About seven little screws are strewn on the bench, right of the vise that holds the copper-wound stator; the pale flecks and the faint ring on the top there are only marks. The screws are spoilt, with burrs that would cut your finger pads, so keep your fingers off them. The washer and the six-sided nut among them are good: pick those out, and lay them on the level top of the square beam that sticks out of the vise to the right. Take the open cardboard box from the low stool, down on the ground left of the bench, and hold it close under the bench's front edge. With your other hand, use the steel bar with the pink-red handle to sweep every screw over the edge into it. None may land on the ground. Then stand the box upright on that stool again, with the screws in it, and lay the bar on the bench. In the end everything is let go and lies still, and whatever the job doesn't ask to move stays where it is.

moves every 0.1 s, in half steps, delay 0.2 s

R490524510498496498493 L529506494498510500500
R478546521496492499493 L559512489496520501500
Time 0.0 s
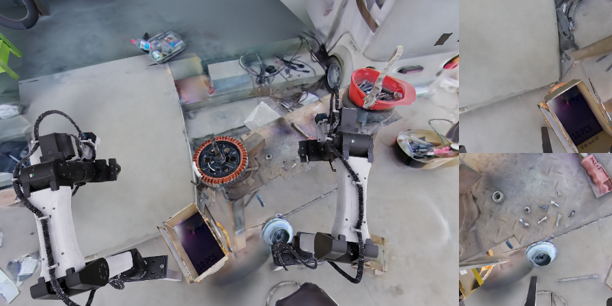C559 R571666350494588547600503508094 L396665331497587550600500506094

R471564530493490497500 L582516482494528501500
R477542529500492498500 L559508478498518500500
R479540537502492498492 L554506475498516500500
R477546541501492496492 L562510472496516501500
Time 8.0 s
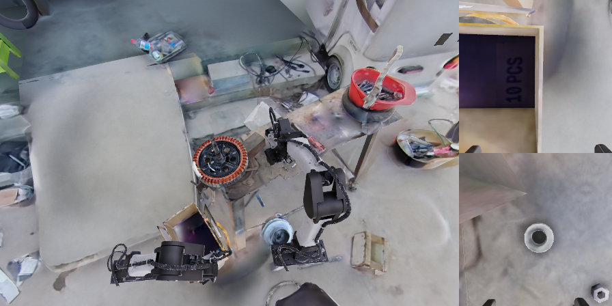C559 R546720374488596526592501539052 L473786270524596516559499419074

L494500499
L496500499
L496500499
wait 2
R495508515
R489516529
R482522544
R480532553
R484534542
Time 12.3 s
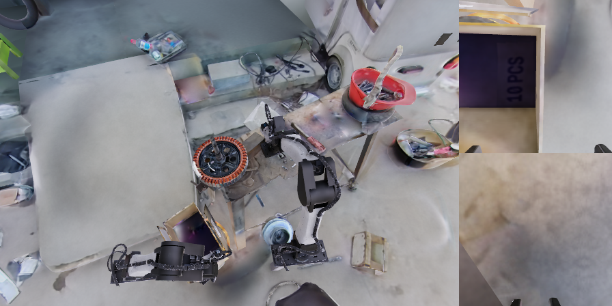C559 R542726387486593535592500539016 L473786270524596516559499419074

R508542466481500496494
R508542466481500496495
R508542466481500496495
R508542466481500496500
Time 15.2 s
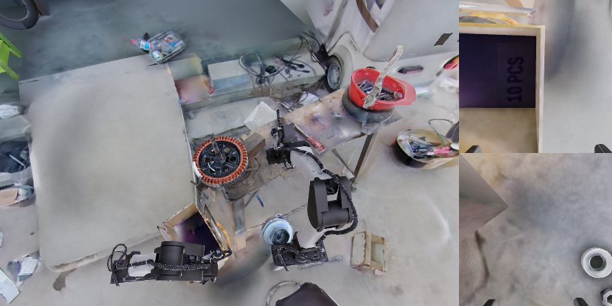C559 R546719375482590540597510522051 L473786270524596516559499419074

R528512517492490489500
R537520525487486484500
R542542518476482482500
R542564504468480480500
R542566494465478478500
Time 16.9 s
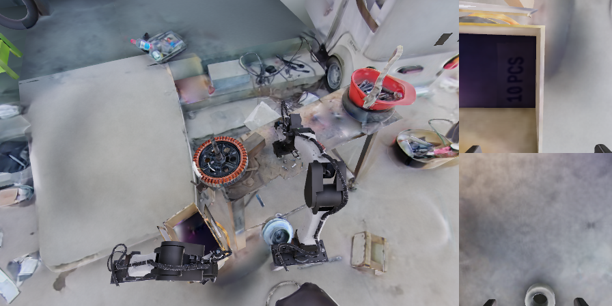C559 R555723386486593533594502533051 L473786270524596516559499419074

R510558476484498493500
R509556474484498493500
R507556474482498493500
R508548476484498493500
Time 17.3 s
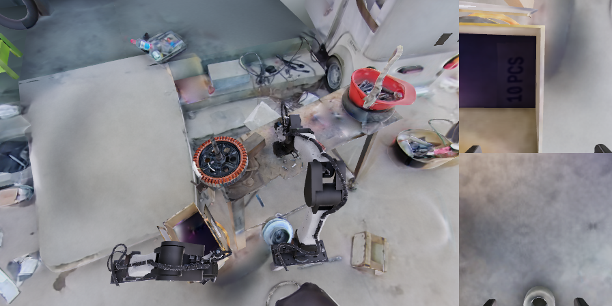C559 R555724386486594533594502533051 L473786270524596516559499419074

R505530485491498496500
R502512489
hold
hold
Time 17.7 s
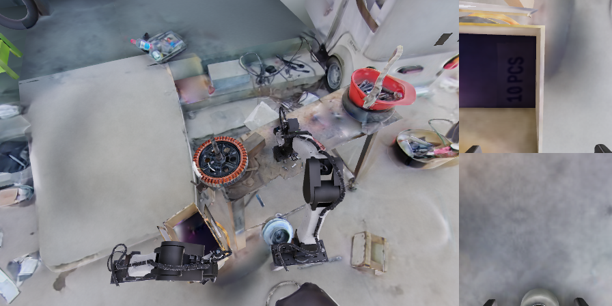C559 R556730383489596527594502534051 L473786270524596516559499419074

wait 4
R499504496498500500495
R499506496498500500495
R499506496498500500492
R499506494498500500492
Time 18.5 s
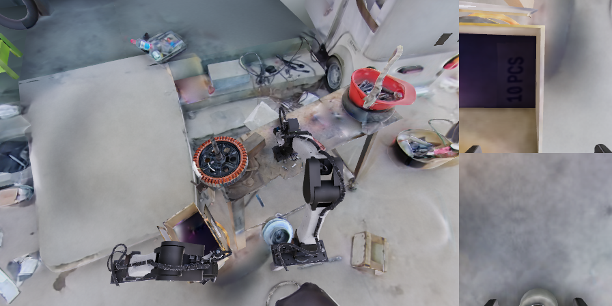C559 R557730383490596527594501534047 L473786270524596516559499419074

R497506494498500500492
R495504493496500503492
R493504493497498505492
R490504492495498505492
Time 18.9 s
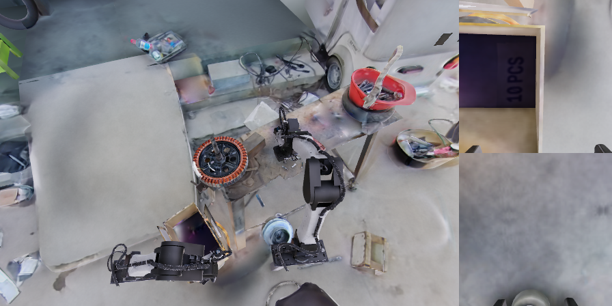C559 R558730384492596528594498533036 L473786270524596516559499419074

R490504492495498505492
R490504492495498505492
R490504492495498505492
R493504493497500505492
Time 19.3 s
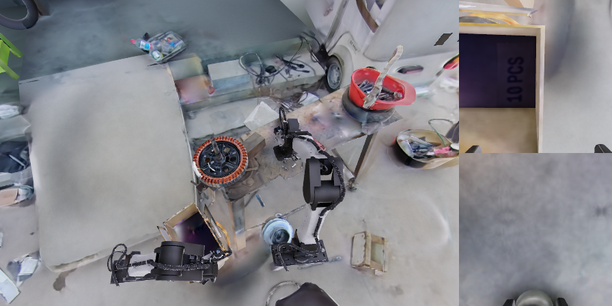C559 R558730384492596528594498534025 L473786270524596516559499419074

R493504493497500505495
R490458492497500505495
R488412492495498505506
R469374496499488504500
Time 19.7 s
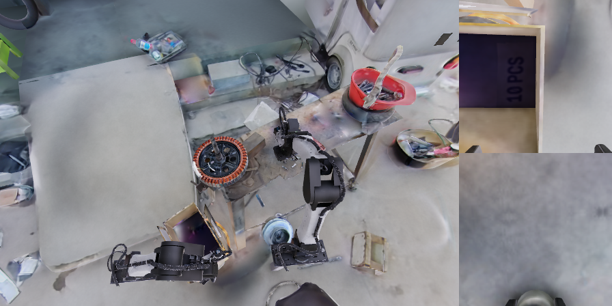C559 R558730384491596528594498534025 L473786270524596516559499419074

R451344508507476505500
R425342504511462504500
R405348494509452504500
R396356490509448504500
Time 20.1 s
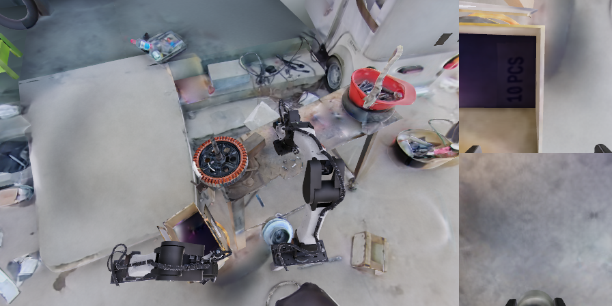C559 R554718385488596525592501538025 L473786270524596516559499419074

R396368488509446504500
R400414487503460504500
R408460485496474501500
R420490487494486499500
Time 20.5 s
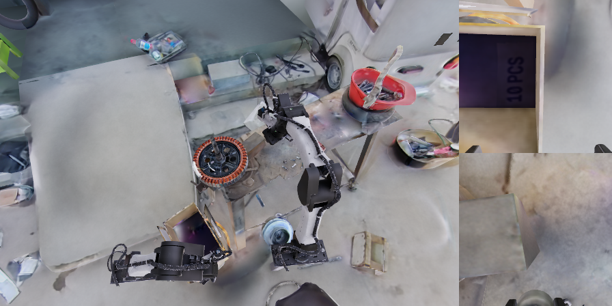C559 R536694386478593528578500563025 L473786270524596516559499419074

R437492492496494499500
R451490501
R463490507506504501500
R469494510506504501500
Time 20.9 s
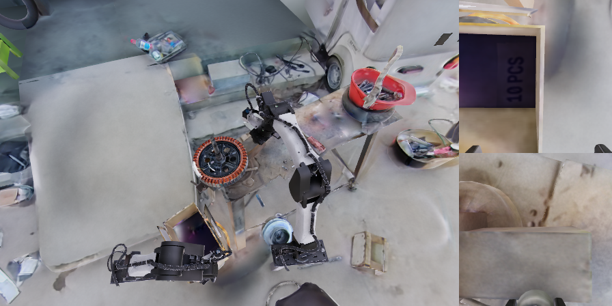C559 R524696383477595521572503569025 L473786270524596516559499419074

R474498513508506500500
R479500518508506500500
R485504519508506500500
R492506520508504498500
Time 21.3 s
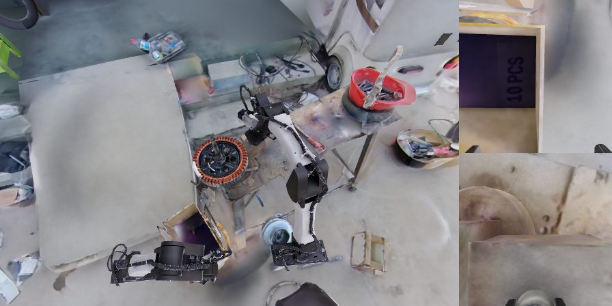C559 R521697382476595520572504569025 L473786270524596516559499419074

R494510520508504498500
R494510520510504498500
R494508520510504500500
R494500522512504500500
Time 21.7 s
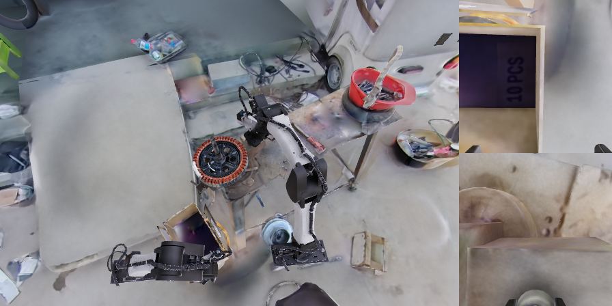C559 R520700382476595519573505569025 L473786270524596516559499419074

R494494520510504500500
R496494513508504498500
R496494511508504498500
R498494511508504498500
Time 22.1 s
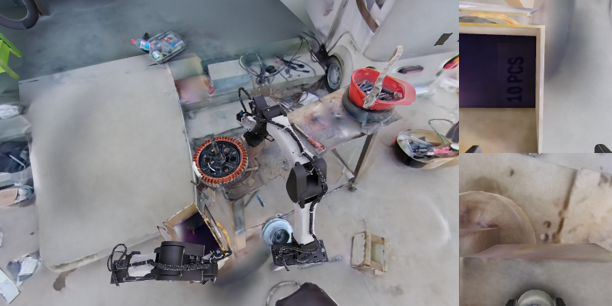C559 R520701383476595520573504569025 L473786270524596516559499419074

R498494511508504498500
R500494508506502497500
R499494506
R499494504
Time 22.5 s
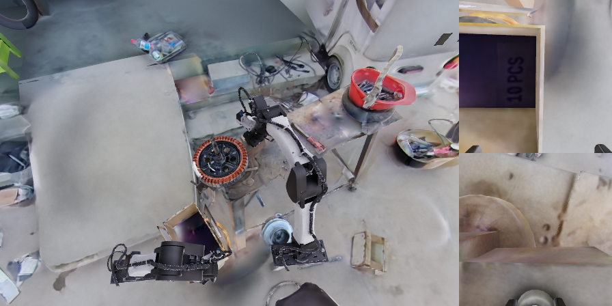C559 R519701384475594522573504568025 L473786270524596516559499419074

R499494504
R501494504
R501494504
R501494504502500502514
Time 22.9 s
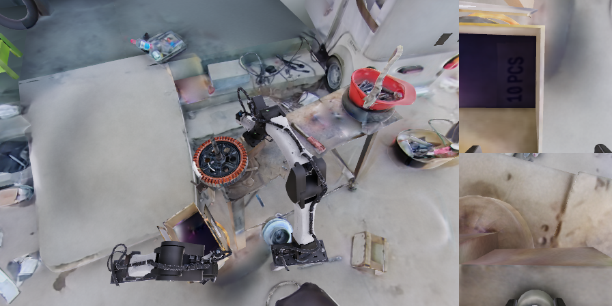C559 R519701384477595523573502568025 L473786270524596516559499419074

R500494502502500502511
R500494502502500502507
R500494502
R498494502
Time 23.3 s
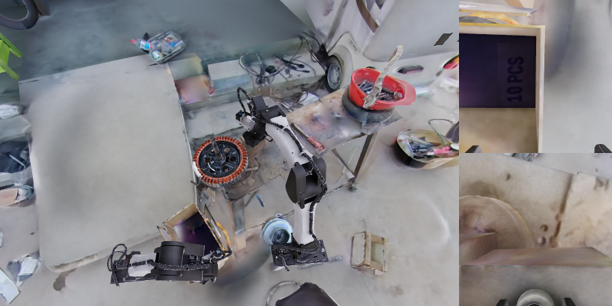C559 R519701384477595523573502568036 L473786270524596516559499419074

R500494502
R506468497
R511442492502502502500
R532440486500518500500
R550452476498534500500
R568478462494546499500
R584486459494554499500
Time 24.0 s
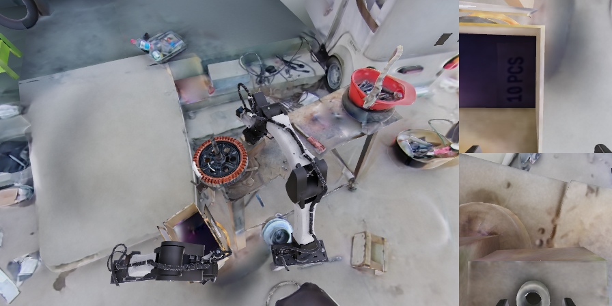C559 R520695384477594526576501565036 L473786270524596516559499419074

R585494465496558499500
R581500474500558500500
R568508483502558500500
R559512487504558501500
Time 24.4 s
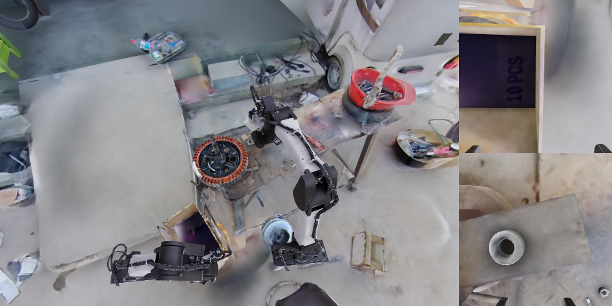C559 R532696377485595526590503543036 L473786270524596516559499419074

R549514492506558501500
R548516495506560501500
R548520497506560501500
R550524496506562501500
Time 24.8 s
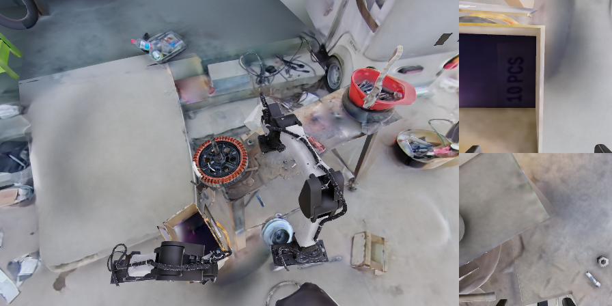C559 R538701374493596526598502518036 L473786270524596516559499419074

R550526494506562499500
R550526494508562498500
R548524495508562498495
R550526494508562498495
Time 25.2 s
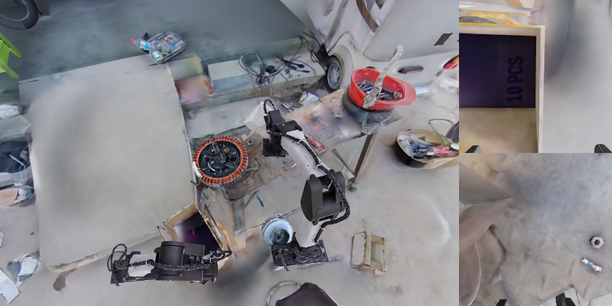C559 R544708372502597526600501490036 L473786270524596516559499419074

R538510499508546498500
R538510499508542498500
R536508497508540498500
R537514493506540497500
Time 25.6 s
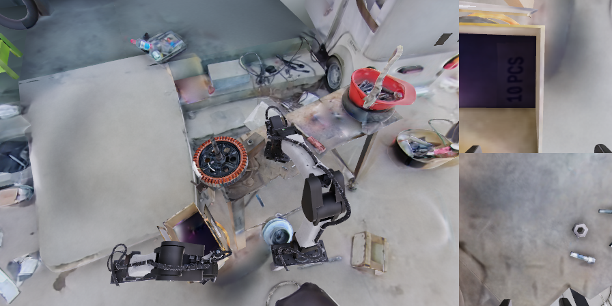C559 R548713371508596525595500468032 L473786270524596516559499419074

R531506494504530497500
R528502497506526497500
R528504497504524497500
R529508492502524498500
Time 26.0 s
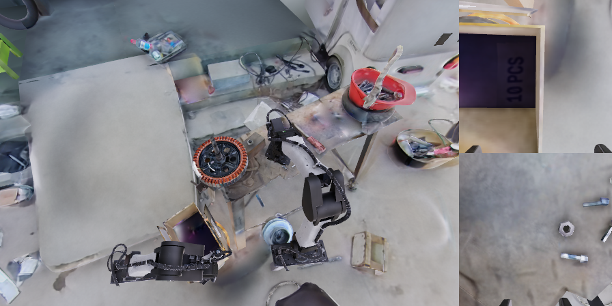C559 R551715370512596524589501454032 L473786270524596516559499419074

R529508492502522498500
R529510492501522496500
R527510491501522496500
R523506493501518496500
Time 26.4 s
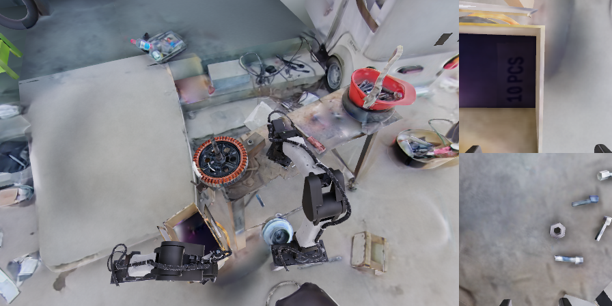C559 R553717370514596523584501446032 L473786270524596516559499419074

R521504494501512496500
R520502496499508496500
R519500494499506496500
R519500494499506496500
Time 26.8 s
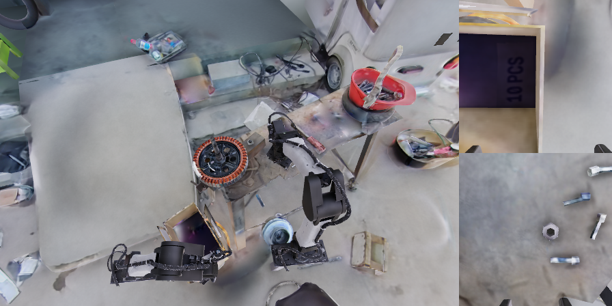C559 R554718369515596523581502442032 L473786270524596516559499419074

R517500495499504496500
R515500495
R509498496
R506498497
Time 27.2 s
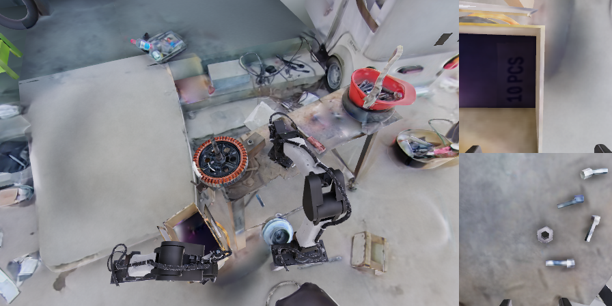C559 R555718369516596523580501440032 L473786270524596516559499419074

R501496496
R501496496
R500496498
R500496498
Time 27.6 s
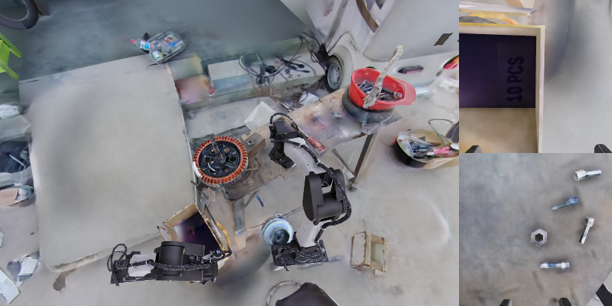C559 R556719369517596522580500440032 L473786270524596516559499419074

hold
hold
hold
hold
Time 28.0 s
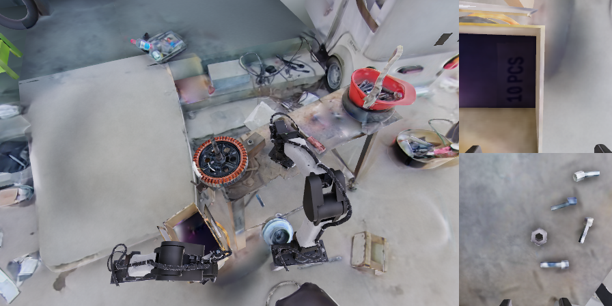C559 R556718369517596523580500440032 L473786270524596516559499419074

R509508513
R517518525
R524526538
R521532547
R510532543
R502534542
R497530539
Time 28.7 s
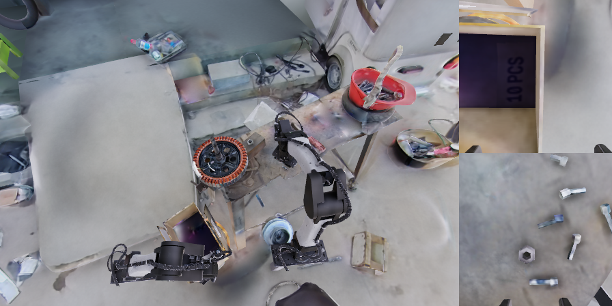C559 R561721371518596521579499438032 L473786270524596516559499419074

R497532537
R496534531
R493536526
R492536520
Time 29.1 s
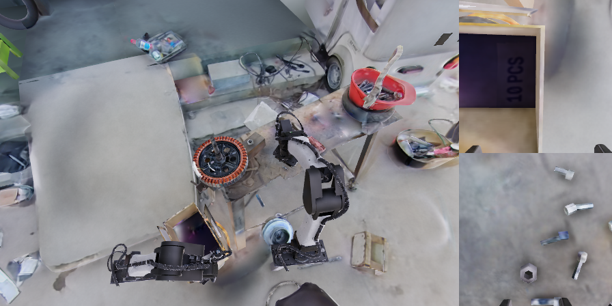C559 R562723374518596523579500439032 L473786270524596516559499419074

R493542516
R492548510
R493548507494498501500
R493542507494498501500
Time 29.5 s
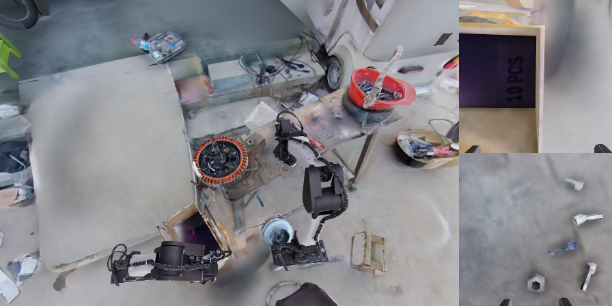C559 R562724376518595525579501439032 L473786270524596516559499419074

R493534507494498501500
R493532505494496501500
R493532505494496501500
R493526505
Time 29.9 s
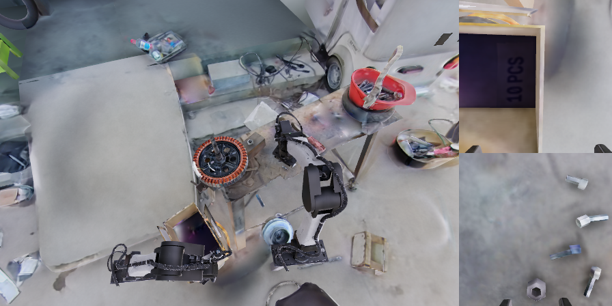C559 R562726376518595524579501439032 L473786270524596516559499419074

R494514503
R494504503
R494500501
R496500501
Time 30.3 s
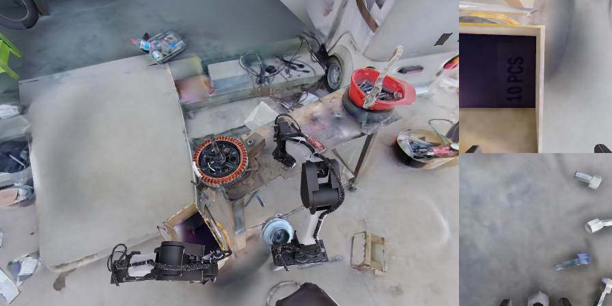C559 R562729376518596522580499440032 L473786270524596516559499419074

hold
hold
hold
hold
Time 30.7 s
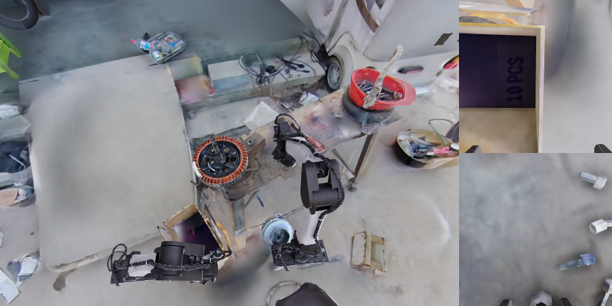C559 R561729376517596523580500440032 L473786270524596516559499419074

R500502500500500500495
R500506500500500500495
R500506500500500500492
R500506498500500500492
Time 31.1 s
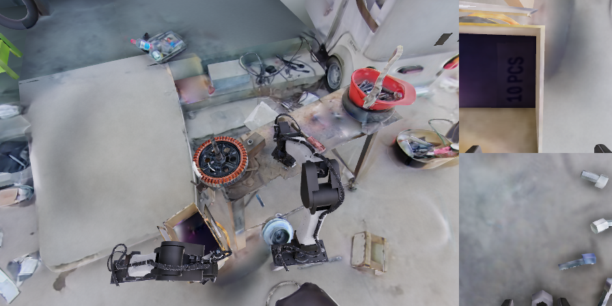C559 R561729376517596523580500440027 L473786270524596516559499419074

R500504498500500500492
R499504496500502500492
R501504496500502500492
R501504496498502500493
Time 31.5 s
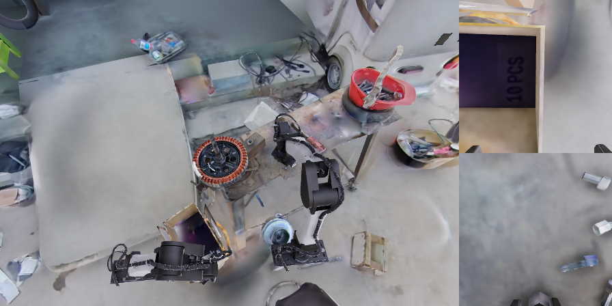C559 R561729377517596523580500440016 L473786270524596516559499419074

R501504496498500500494
R501504496498500500495
R499504496498500500495
R499504496498500500506
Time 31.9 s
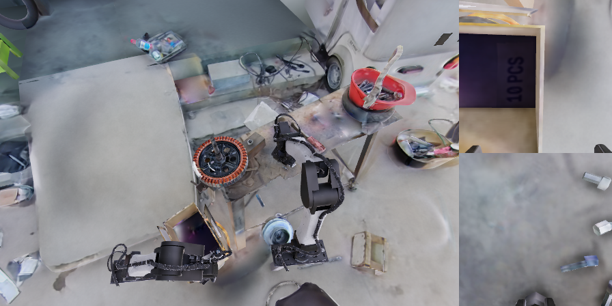C559 R561730377517596523580500440013 L473786270524596516559499419074

R499504496
R501504496
R499504496
R499504496
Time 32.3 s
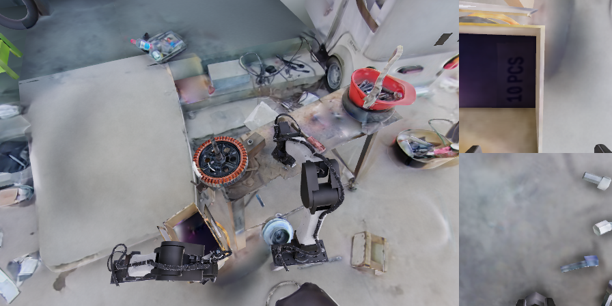C559 R561730377517596523580500440013 L473786270524596516559499419074

R500456498
R498410498
R489388504500488500500
R482380512506478499500
R478398504506464499500
R474408501504454499500
R467406506508446498500
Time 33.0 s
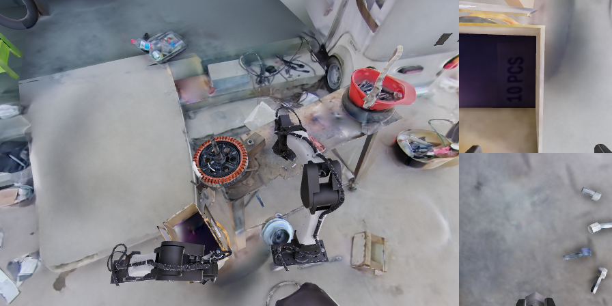C559 R560720379515596522584499445013 L473786270524596516559499419074

R460404514512442500500
R458404514513440502500
R458404516513438502500
R458402516515438501500
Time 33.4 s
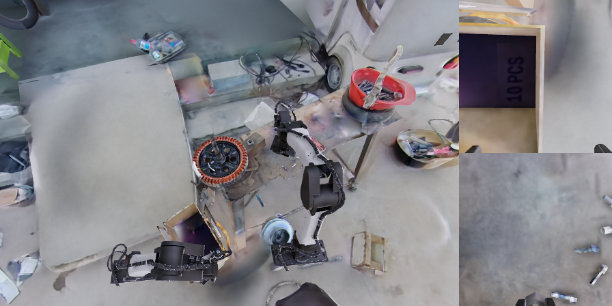C559 R556714380509597524595499468013 L473786270524596516559499419074

R456404515515438501500
R456408513513438502500
R456410513513438502500
R455416511511440502500
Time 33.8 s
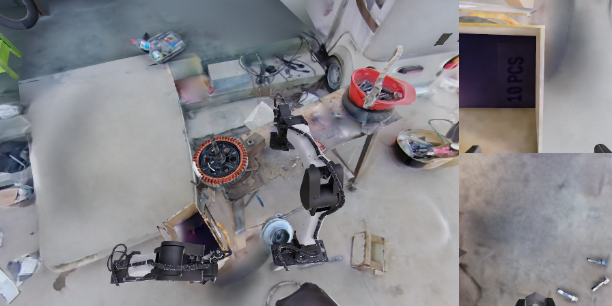C559 R551708382502596528600500491013 L473786270524596516559499419074

R455428509508438500500
R451440509506438501500
R449452510504438499500
R434464515502452500500
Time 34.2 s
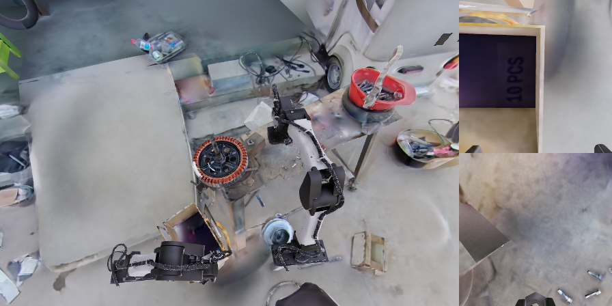C559 R546697385492595531598501522013 L473786270524596516559499419074

R422470519502466502500
R420474519502478502500
R437476512502488502500
R455484509502494502500
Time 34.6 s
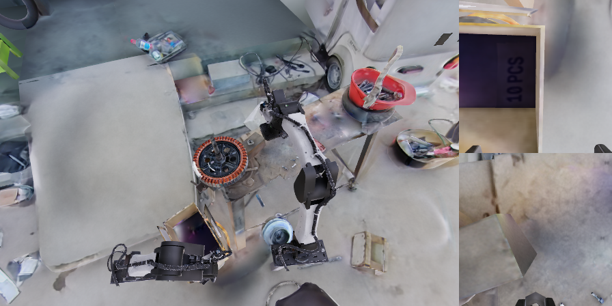C559 R535695389487595529591500541013 L473786270524596516559499419074

R467488508
R471492510
R472492512
R476486511507502503500
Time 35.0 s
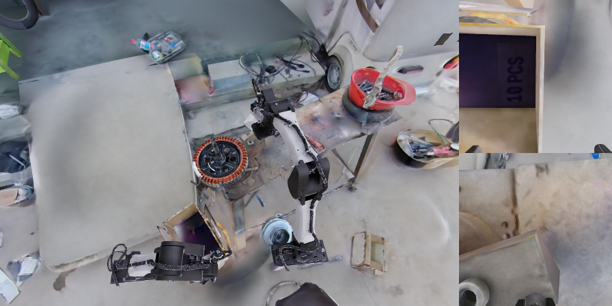C559 R530697390486595527590501544013 L473786270524596516559499419074

R484484513507502503500
R489486514509502502500
R490492514509502502500
R490496514509502504500
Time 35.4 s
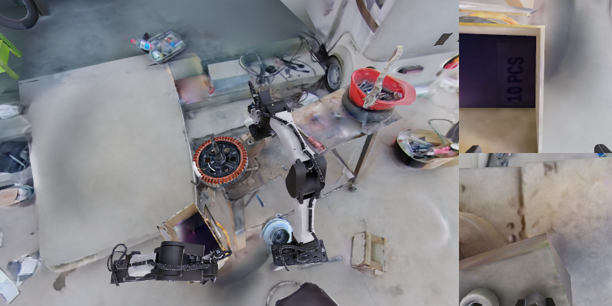C559 R528699389486596525590501544013 L473786270524596516559499419074

R492498514509502502500
R492494512509502502500
R492494512509502502500
R492494512509502502500
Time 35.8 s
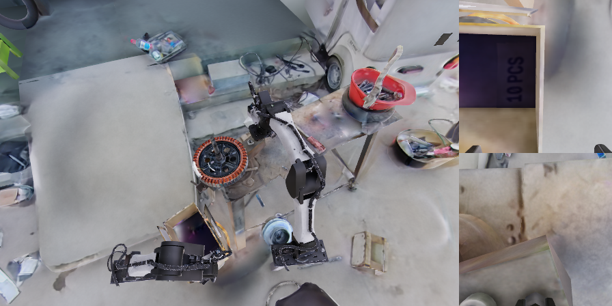C559 R528700390486595526590501544013 L473786270524596516559499419074

R492494512507502503500
R492494512507502503500
R492494512507502503500
R492494512507502503500
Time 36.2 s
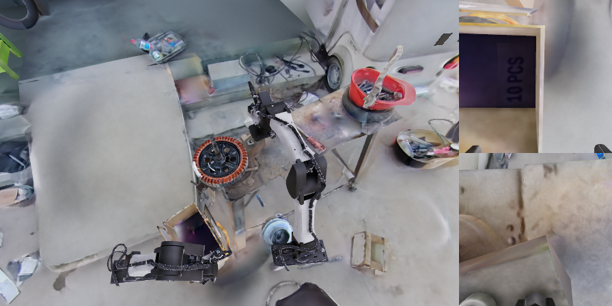C559 R528700390486595527590501544013 L473786270524596516559499419074

R492494512507502503500
R492494512507502503514 L497530496
R492494512507502503509 L492560491502502500500
R492492512507502503505 L488588488
R494490509506502501500 L498570492504500497500
R499472504 L515564495504498489500
